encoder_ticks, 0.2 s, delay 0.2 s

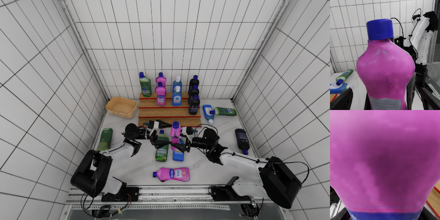R joints 38 74 30 40 -40 -2, 225 5 236, 21 98 -6, 98 -22 -2, 68. L joints -24 82 33 67 70 -14, 226 35 286, -5 -99 13, -100 4 -5, 91. Camera -120 54 889, 64 0 -76, 0 -100 -1
2479,2896,2389,2503,1598,2025,68,1774,2979,2427,2811,2842,1893,91

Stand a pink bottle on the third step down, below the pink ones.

2420,2789,2340,2515,1591,2021,54,1904,2942,2331,2966,2932,1766,92
